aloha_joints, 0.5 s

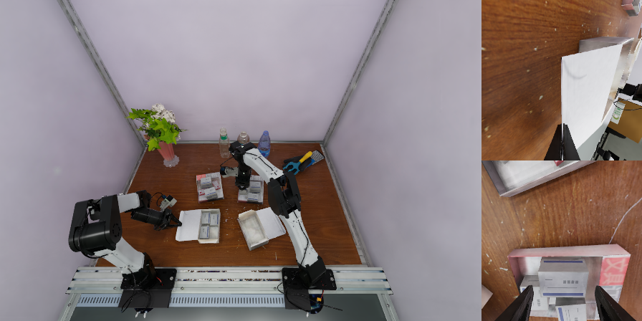R joints 32 139 127 -76 -3 -51, 410 -57 73, 1 5 -100, 99 -15 1, 64. L joints 14 96 41 -52 48 21, 206 231 48, -1 -77 -64, 1 -64 77, 1. Camera -120 -47 889, 64 0 -77, 0 -100 0
[0.243, 1.670, 0.707, -0.900, 0.837, 0.365, 0.01, 0.565, 2.420, 2.221, -1.330, -0.046, -0.885, 0.71]

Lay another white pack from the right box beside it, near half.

[0.243, 1.670, 0.707, -0.900, 0.837, 0.366, 0.00, 0.566, 2.451, 2.205, -1.304, -0.063, -0.882, 0.71]
